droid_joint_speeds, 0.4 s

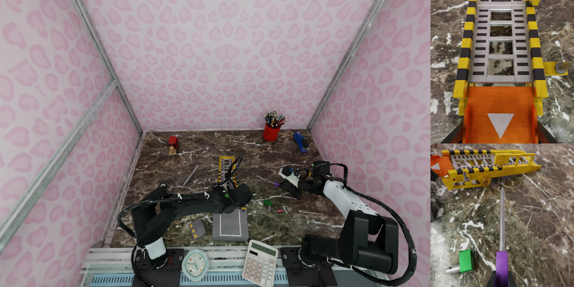R joints -14 75 41 -37 -45 -67, 271 -242 108, 38 64 -66, 87 -49 3, 11. L joints -63 98 61 -34 -28 -54, 236 15 72, 55 -4 -84, -7 -100 0, 65. Camera -122 59 876, 65 1 -76, -1 -100 -2

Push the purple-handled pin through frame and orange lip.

[0.35, 0.42, 0.16, -0.04, -0.08, -0.38, 1.00, 0.00, 0.00, 0.00, 0.00, 0.00, 0.00, 0.43]
